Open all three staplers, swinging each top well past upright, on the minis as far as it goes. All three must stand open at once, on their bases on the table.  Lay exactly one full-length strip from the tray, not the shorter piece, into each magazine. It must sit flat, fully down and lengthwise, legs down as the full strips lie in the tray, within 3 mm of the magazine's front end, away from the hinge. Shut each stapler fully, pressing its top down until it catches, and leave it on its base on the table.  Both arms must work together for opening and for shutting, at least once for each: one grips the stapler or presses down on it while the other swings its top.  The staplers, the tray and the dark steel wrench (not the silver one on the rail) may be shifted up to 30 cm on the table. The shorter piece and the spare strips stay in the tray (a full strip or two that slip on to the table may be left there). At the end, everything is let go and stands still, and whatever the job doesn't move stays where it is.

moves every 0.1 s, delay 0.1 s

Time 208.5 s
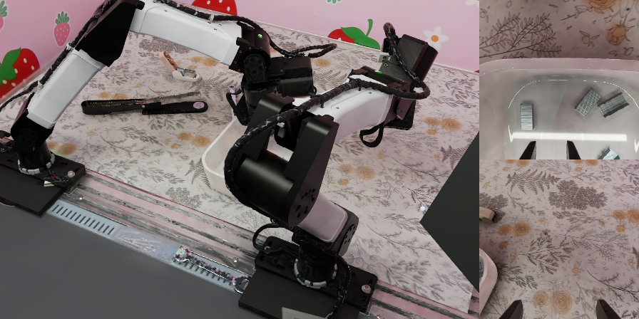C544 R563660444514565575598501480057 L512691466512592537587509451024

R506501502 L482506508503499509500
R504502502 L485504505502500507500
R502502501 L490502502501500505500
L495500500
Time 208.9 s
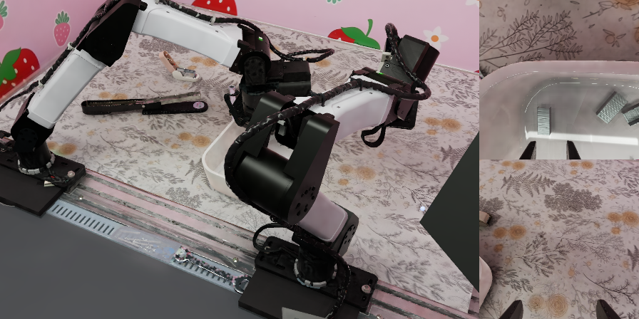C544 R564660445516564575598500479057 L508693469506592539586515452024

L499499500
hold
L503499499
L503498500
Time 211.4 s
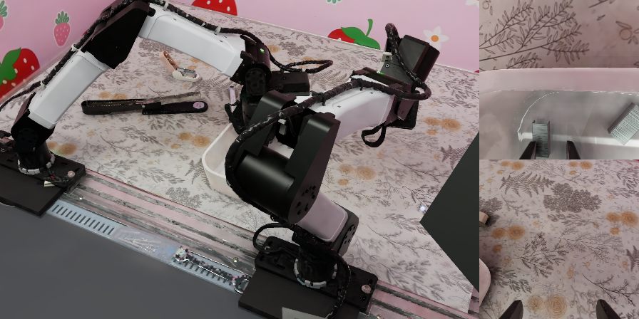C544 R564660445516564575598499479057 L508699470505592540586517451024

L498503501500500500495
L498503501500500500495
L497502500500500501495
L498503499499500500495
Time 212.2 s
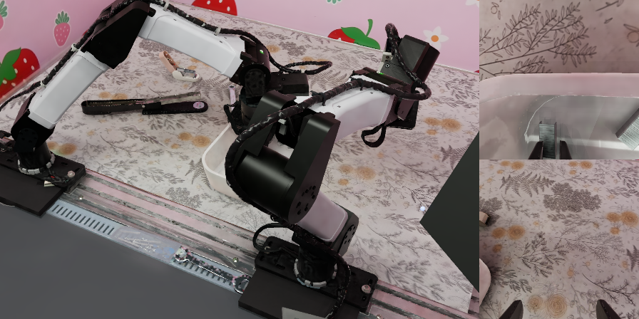C544 R564660445516564575598499479057 L507699471504590542585519451013

L501503496497500499495
L502503495497500499500
L501504495496500499500
L500504495496500500500
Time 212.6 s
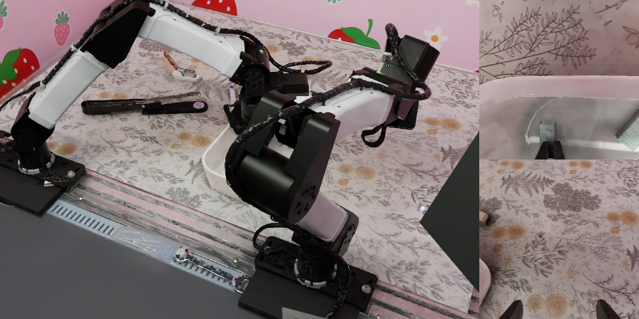C544 R564660445516564575598499479057 L508699471504590543585519451006

L500504495496500500500
L500504495496500500500
L502491496497499496500
L505478496497499493500
L505479496497499494500
L505480496497499494500
L505480496497499494500
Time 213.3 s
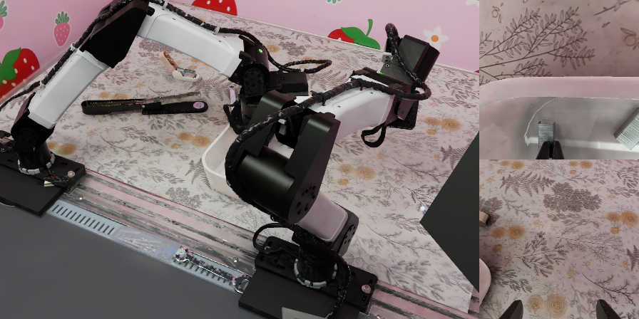C544 R564660445516564575598499479057 L508699471505590543585518451004

L505480495497500494500
L505480496497500494500
L505480496497499494500
L505482496498499495500
L504488498498500497500
L502495498
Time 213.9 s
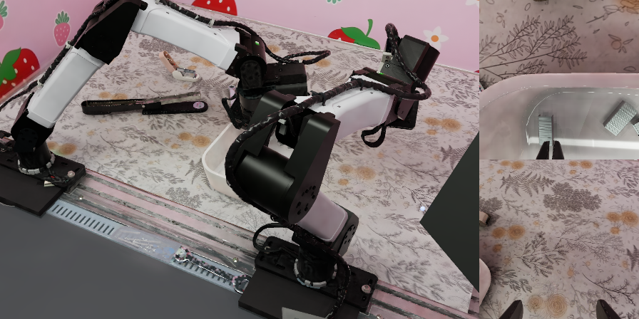C544 R564660445516564575598499479057 L509694471509591541586514451004

L501499499
L501499500
L502498500
L502499501
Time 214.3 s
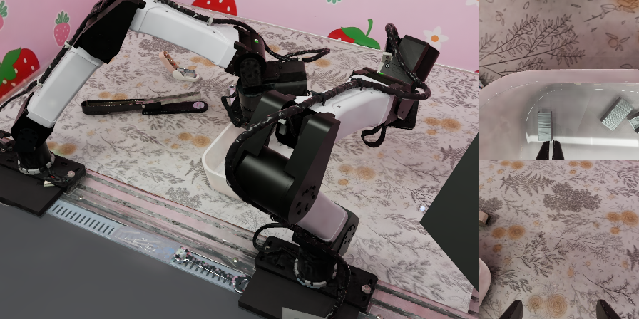C544 R564660445516564575598499479057 L509694470509591540586513450004

hold
hold
hold
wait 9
L497489495500500502521
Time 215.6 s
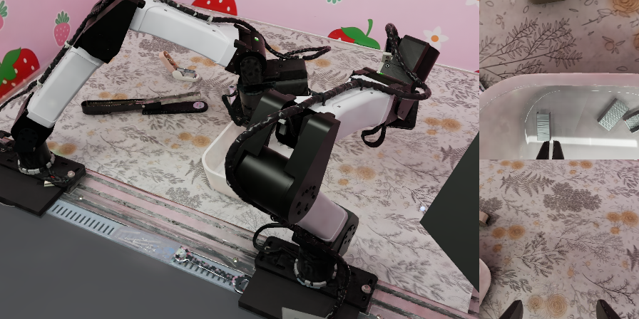C544 R564660445516564575598499479057 L509693470510591540586512450004

L496479491500499503521
L496477490500499502511
L493481489500499504500
L487488488501500506500
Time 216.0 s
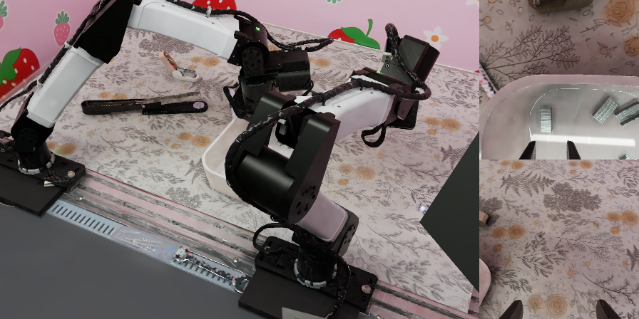C544 R564660445516564575598499479057 L509688470509591540587513452025

L490497492501500505500
L493505496501500504500
L495509500
L496512501
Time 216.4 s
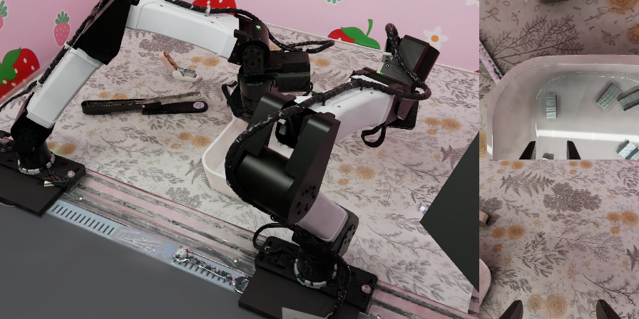C544 R564660445516564575598499479057 L508687468506592540586516451025

L496514501
L497515502
L497516502
L498517503
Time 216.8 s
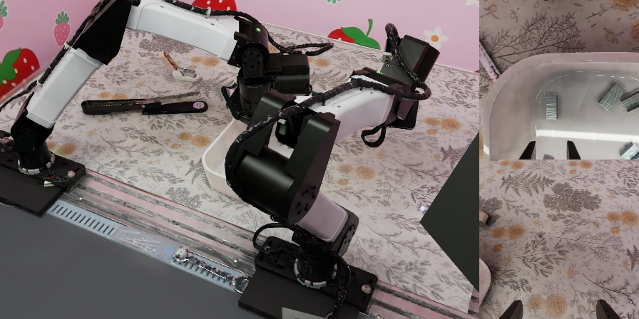C544 R564660445516564575598499479057 L507688468506592540586516451025

L497518503
L497515502
L497514502
L497512501
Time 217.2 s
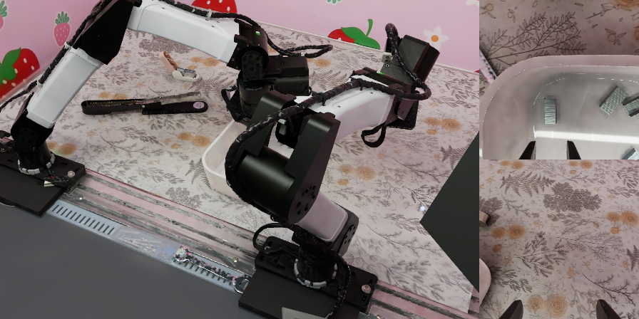C544 R564660445516564575598499479057 L508690468506592540586515452025

L496512501
L496512501
L496512501
L496510501
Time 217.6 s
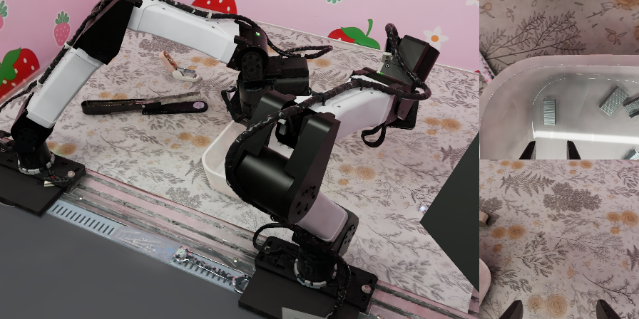C544 R564660445516564575598499479057 L507691468506592540586515452025

L497507501
L499502501
hold
hold
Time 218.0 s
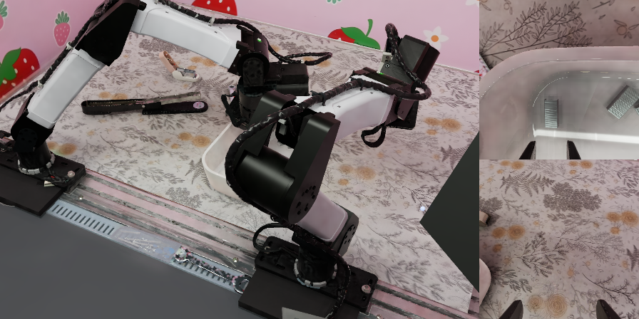C544 R564660445516564575598499479057 L506693468504592540586517452025

hold
hold
hold
hold
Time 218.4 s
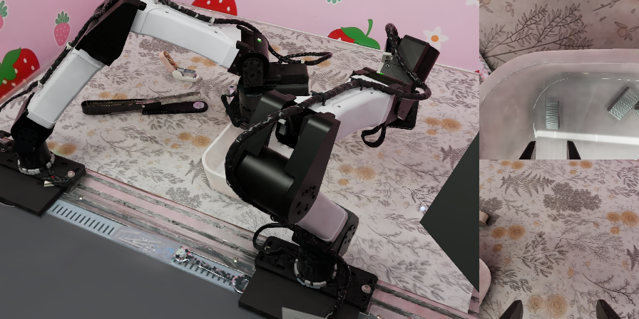C544 R564660445516564575598499479057 L507693469504591540586518452025

L502506502
L502513503
L502517504
L501518505
L501515505
L502512505
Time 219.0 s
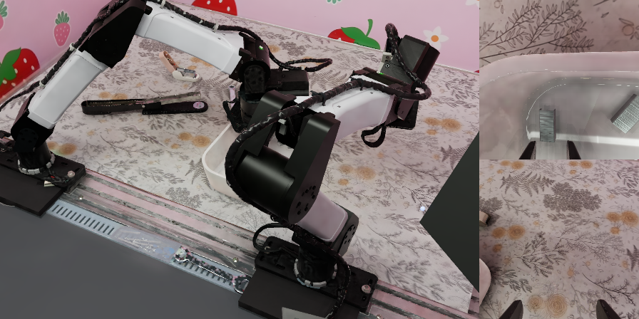C544 R564660445516564575598499479057 L507697469504591540585518451025

L501507503
L500504502
L499503501
L499503501
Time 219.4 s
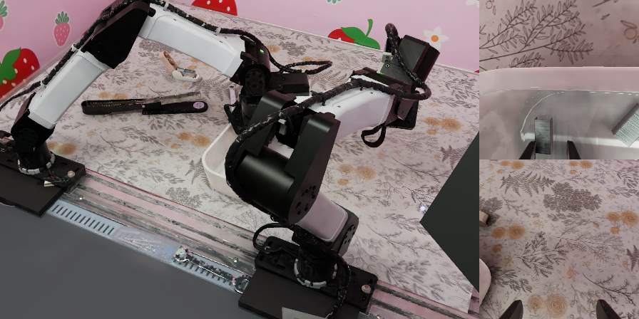C544 R564660445516564575598499479057 L508699470504591541586518451025

L498503501
L498502501
L498502501
L498502501
L497502501500500500495
L497502501500500500495
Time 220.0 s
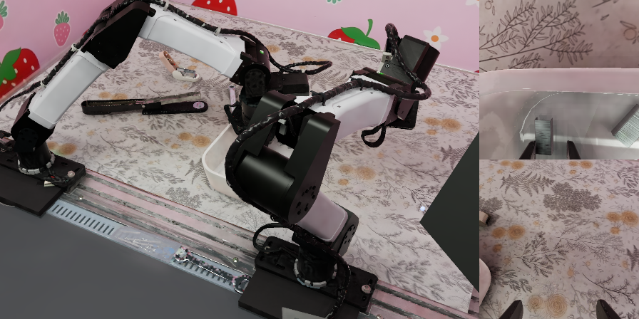C544 R564660445516564575598499479057 L508699470505591541586517451024

L497502500499500501495
L496502500499499502495
L496501500499499502495
L496501499499500502495
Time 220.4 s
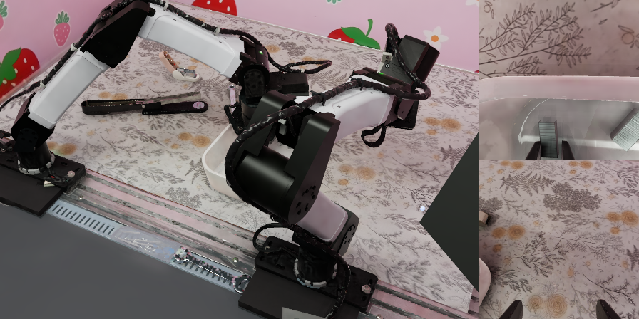C544 R564660445516564575598499479057 L508700471506591541586516452016

L497501498499500501495
L498501497499500501495
L498501497499500501495
L498501497499500501495
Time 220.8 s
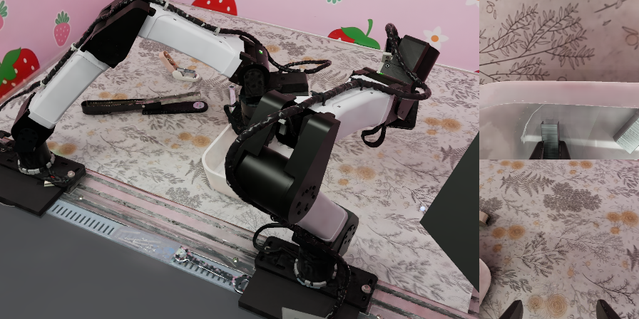C544 R564660445516564575598499479057 L508700471505591541586517452013

L498501498499500501508
L501488498499500498500
L503475498499500495500
L503476498500500495500
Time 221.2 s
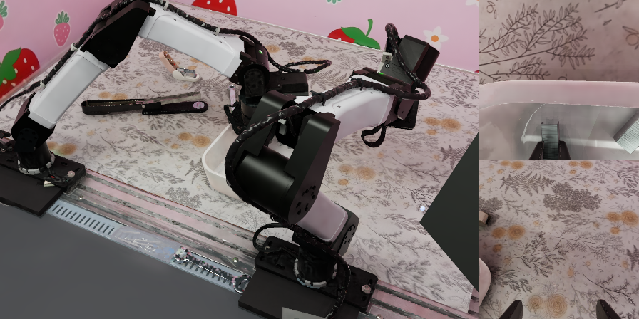C544 R564660445516564575598499479057 L508700471505591541586517452013

L504476498500500495500
L508477499500500493500
L510477498500500492500
L511477499500500492500
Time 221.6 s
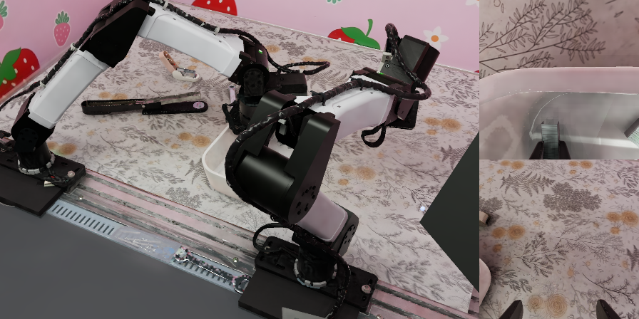C544 R564660445516564575598499479057 L506700471503591541585519452013

L511477499500500492500
L510479499500500493500
L509485499500500494500
L507493499500500496500
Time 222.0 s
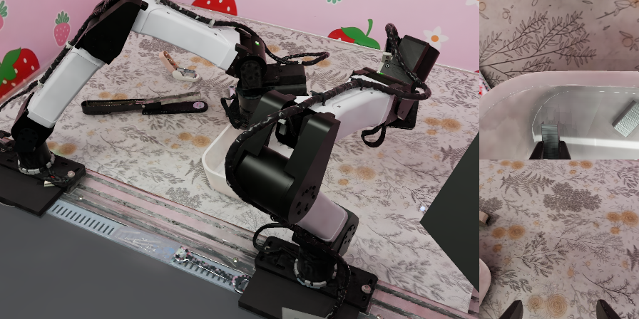C544 R564660445516564575598499479057 L507695471507591541586515452013

L505499499
L504500499
L504500499
L503500499
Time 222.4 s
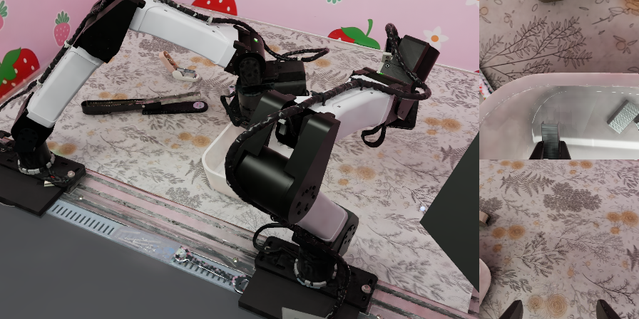C544 R564660445516564575598499479057 L508694471508591541586514452013

hold
hold
hold
hold
hold
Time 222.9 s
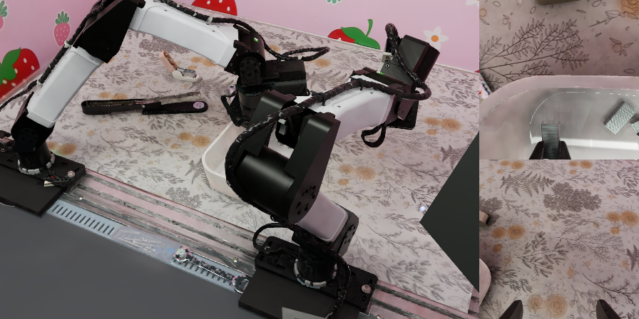C544 R564660445516564575598499479057 L508693471509591541587513452013

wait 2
R494497512498492500500 L501494500500500499500
R487494524497484500500 L503487499500500497500
R482489533497479499500 L501473498499502495500
R478487535498476499500 L497460497498504493500
R481489524500481499500 L496460497498504494500
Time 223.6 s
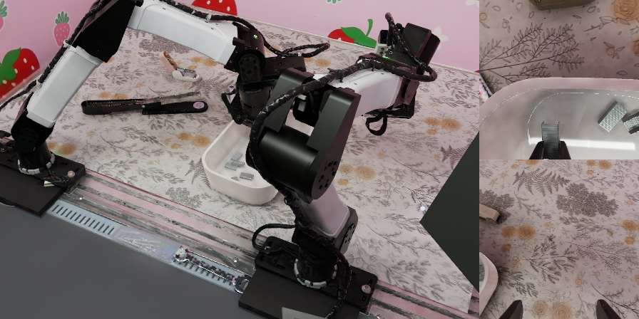C544 R562660452506568573600500492057 L509690471512591540587510452013

R483492520500483500500 L484463495498508499500
R482495519499483500500 L474473493497513505500
R479494523499481500500 L464477491496516509500
R483494517499486500500 L471485493496513508500
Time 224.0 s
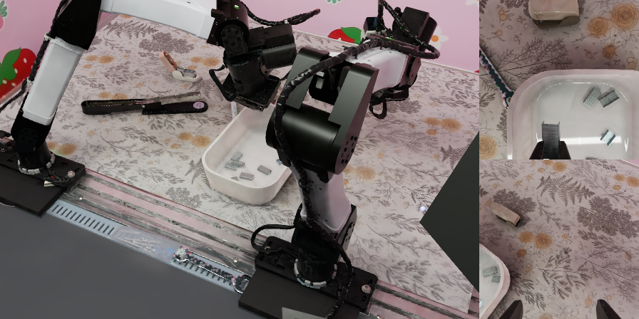C544 R558658459494569572600499510057 L507676469520591537584503446013

R481495518500485501500 L469484494496515508500
R478497520499482501500 L464486495495518509500
R478498521499482501500 L462490497496517510500
R473499524499479502500 L462494506495520511500
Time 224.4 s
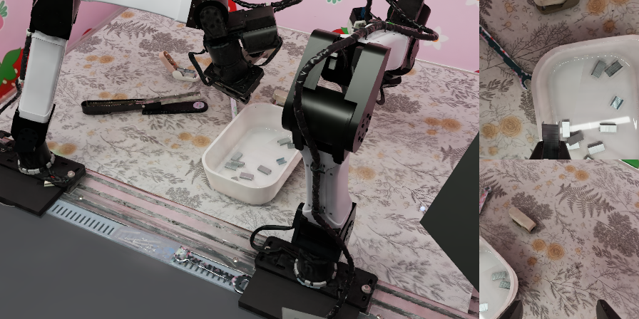C544 R553657466483570570597499525057 L500669467521593530576504435013

R469499526500477502500 L464501514495522512500
R474499520500482502500 L470508513496518511500
R474501517500483502500 L475516518496518511500
R474502515500483503500 L481522522496519510500
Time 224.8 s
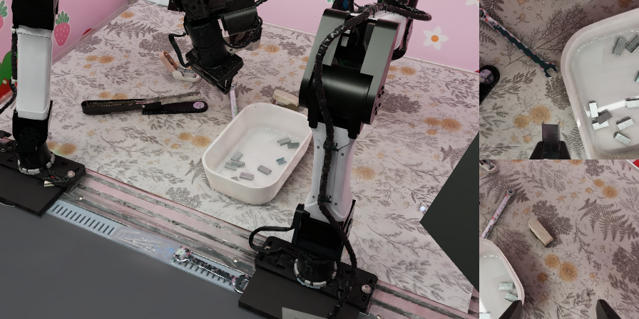C544 R547658475470570565590500543057 L491667472518596523565506424013

R473501519500482503500 L482525527496519510500
R470504519500481503500 L482526532496519509500
R469505517499481503500 L484528531496521508500
R467505517500481504500 L483531531495522508500
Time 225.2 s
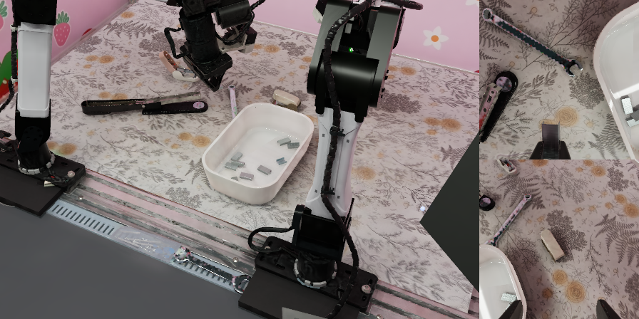C544 R540659482459569559582500557057 L485672481513598518554508416013

R464508518500479504500 L481531530495524507500
R460510517500478505500 L479530528495526506500
R465509513499480505500 L481527519495524505500
R467509509499482505500 L482520514496525504500
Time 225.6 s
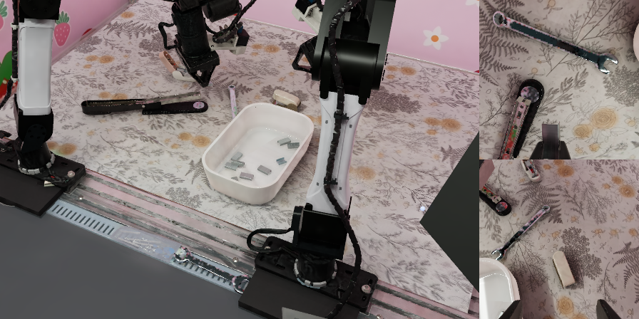C544 R531662490447568551570500572057 L479678492511599512538507408012

R471507506499485505500 L484514510497524502500
R473507504499486505500 L484511508498523502500
R476506502499489505500 L484509507498521501500
R481505500498491505500 L487506506499519499500
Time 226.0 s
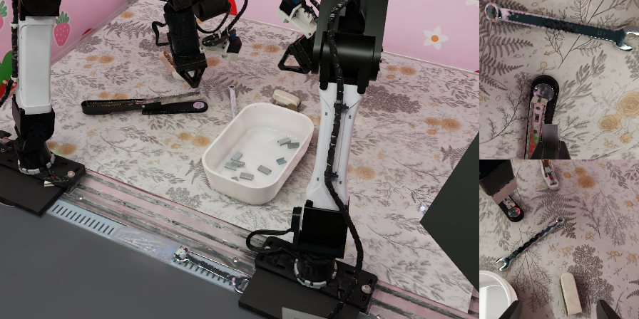C544 R524665494439566544559500581057 L474682496509599508520506402012

R484504498498493504500 L488505505499517498500
R486502499498494504500 L490505504500515498500
R488502497497495504500 L493504502500512499500
R488503497497495504500 L497507501499508499500
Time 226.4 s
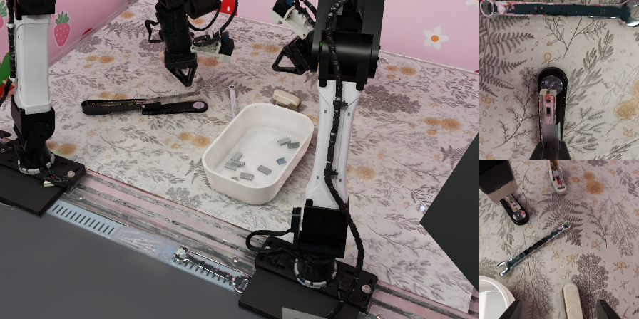C544 R521666495437566541554500584057 L471682499510599506506506400012

R489503497497495504500 L499509501499506499500
R487504497497495504500 L499512501499504499500
R488503497497496504500 L498512500499503500500
R490503496497496504500 L498511499
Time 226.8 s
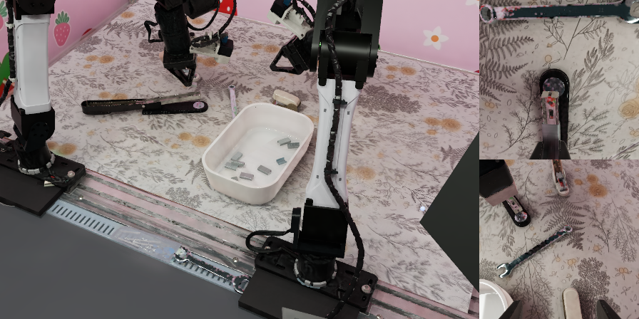C544 R520667496435565539552500585057 L472683499512599507502506400012

R492502496497497504500 L498510499
R493501496497498504500 L497510499
R493501495497498504500 L496510498
R493501495497498503500 L496510498498501501500
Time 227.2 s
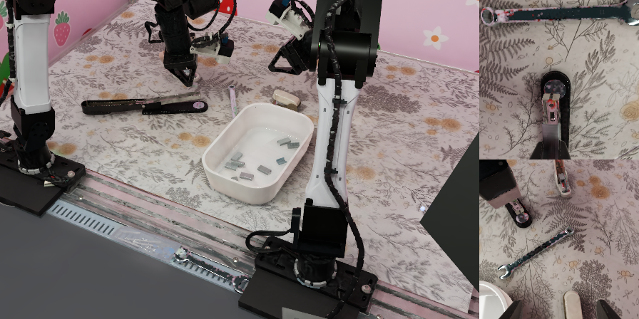C544 R519667496434565539551500586057 L472683500513599507501507400012

R494502496497498503500 L497508498
R496502497497499502500 L499505500
R498501498 L500503500
L500503500
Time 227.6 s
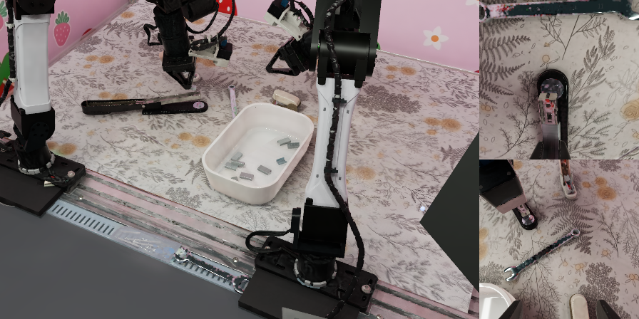C544 R518667495432564536550504587057 L471685499513599506501506400012

L499503499
L499503499
L499502499
hold
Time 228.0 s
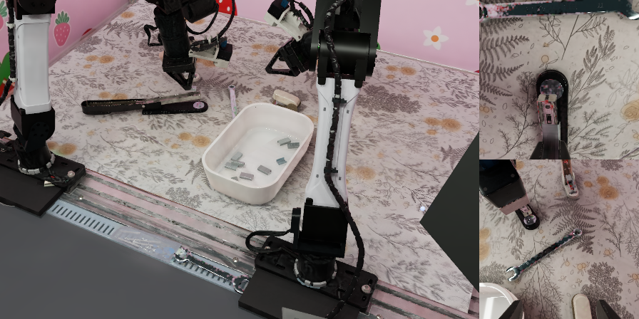C544 R518667495432564536550504587057 L471685499512599505500505400012

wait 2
L502504500499501501500
L504506499
L506507499
L507503500
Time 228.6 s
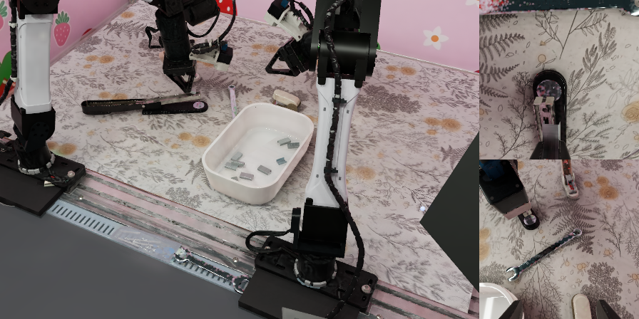C544 R518667495432564536550504587057 L471687499510599504500504400012

L508502500
L507503500
L506504500
L505505499
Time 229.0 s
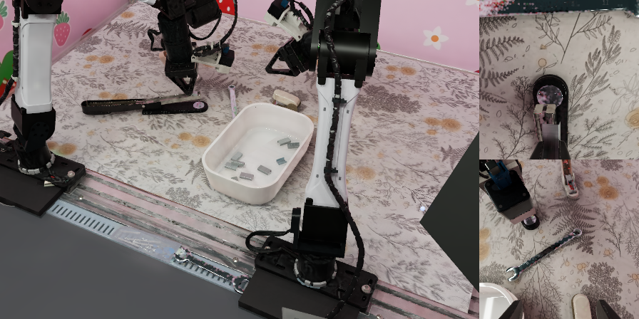C544 R518667495432564536550504587057 L472689499511599504500504400012

L503504499
L503504498
L502503498
L502503498
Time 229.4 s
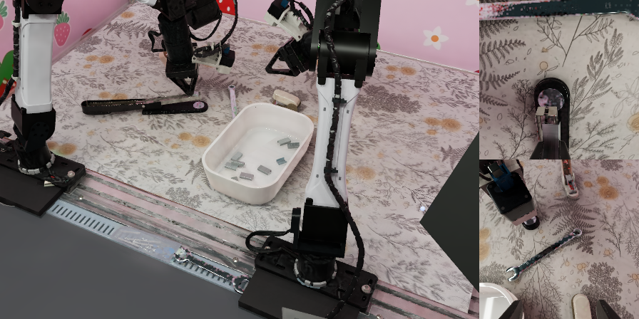C544 R518667495432564536550504587057 L472689500511599505500505400012

L502502498
L502502498
L502502498
L502502498
L501501498
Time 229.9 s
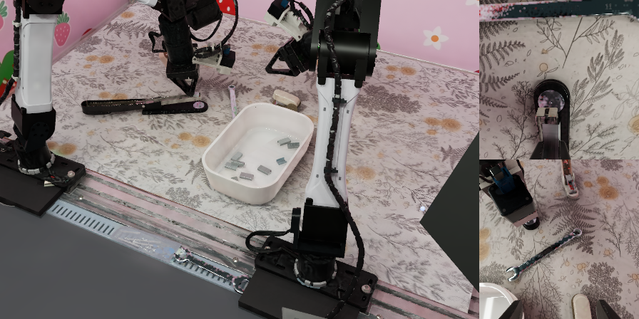C544 R518667495432564536550504587057 L472690500511599505500505400012

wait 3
L499500500501501501500
L499500502502501501500
L499500504503502501500
L498500505504501501500
L499499506504501501500
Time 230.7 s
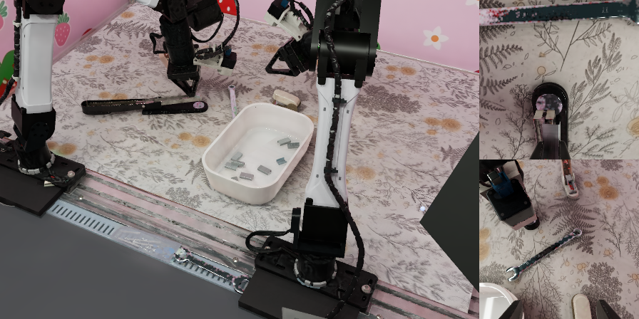C544 R518667495432564536550504587057 L473690499512599505499505400012

L499499507504502501500
L498498507504501501500
L499498507503501501500
L499498506503501501500
L499498506503501501500
L498498506503501501500
L499498506503501501500
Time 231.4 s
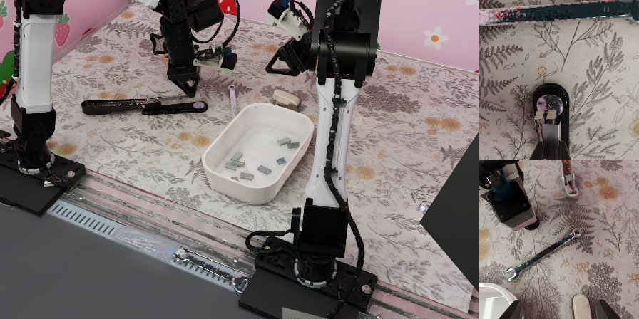C544 R518667495432564536550504587057 L473691500511599506498506400012

L500499504
L501499502
L502500501500500499500
L503500501
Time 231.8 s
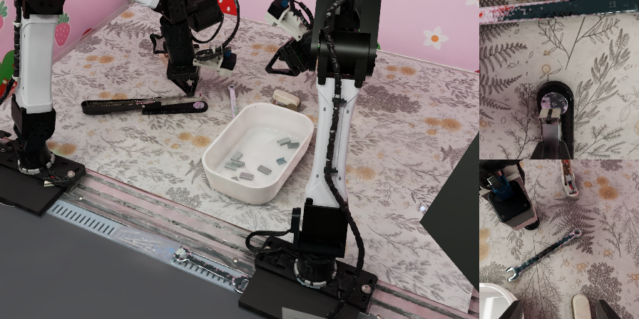C544 R518667495432564536550504587057 L473690500510599508497508400012

L504500500499499498500
L505500500
L506500500499499497500
L507500500499499496500
L507500500499499496500
L506500499499499497500
L504500498
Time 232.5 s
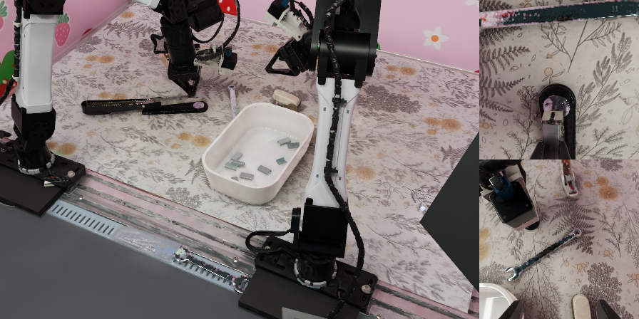C544 R518667495432564536550504587057 L473691501511599509497509400012

L504500498
L504500499498499498500
L504500499
L504500499
L504499499
L504499499
L503498499
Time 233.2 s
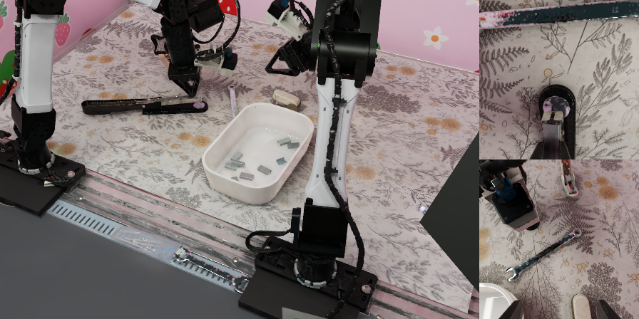C544 R518667495432564536550504587057 L474691501511599508498508400012

L502498500
L502498500
L501498500
hold
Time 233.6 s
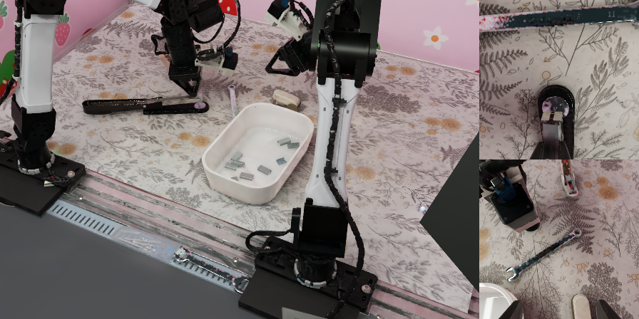C544 R518667495432564536550504587057 L474691500512599507498507400012

hold
hold
L500499501501500500514
L500499501501500500507
L499497501
